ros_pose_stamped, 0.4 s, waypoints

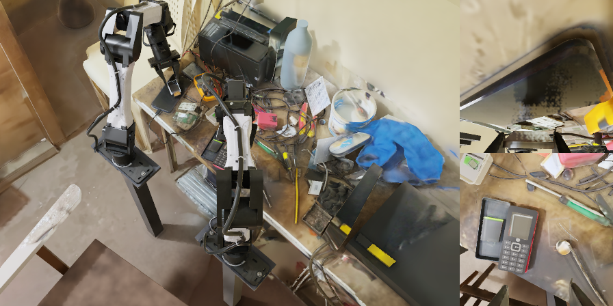R 228 -39 138, 27 14 -95, 44 -90 -1, 47. L 297 315 49, -17 -47 -86, 91 -41 5, 35. Camera -286 -451 1211, 38 32 -87, 66 -75 1
right_pose: {position: {x: 0.2283, y: -0.0394, z: 0.1377}, orientation: {x: -0.963, y: -0.223, z: -0.147, w: 0.039}}
right_gripper: {position: 0.0468}
left_pose: {position: {x: 0.2965, y: 0.3150, z: 0.0491}, orientation: {x: 0.816, y: 0.517, z: -0.205, w: 0.160}}
left_gripper: {position: 0.0348}

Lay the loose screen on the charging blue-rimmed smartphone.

right_pose: {position: {x: 0.2361, y: -0.0400, z: 0.1460}, orientation: {x: -0.963, y: -0.217, z: -0.159, w: 0.034}}
right_gripper: {position: 0.0469}
left_pose: {position: {x: 0.2902, y: 0.3165, z: 0.0297}, orientation: {x: 0.817, y: 0.510, z: -0.225, w: 0.147}}
left_gripper: {position: 0.0299}
